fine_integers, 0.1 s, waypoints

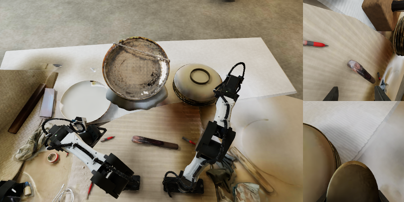R 450 -399 181, 53 -45 -72, -66 -75 -2, 55. L 189 251 187, 55 -41 -72, 45 -58 68, 45. Camera -102 7 986, 52 1 -85, 5 -100 1
44951,-39860,18113,25255,-9692,10367,5515,18877,25062,18690,22864,8690,5243,4496

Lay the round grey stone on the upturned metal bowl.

49717,-34637,18113,26598,-8116,9589,4225,18920,25010,18723,22912,8653,5229,4526
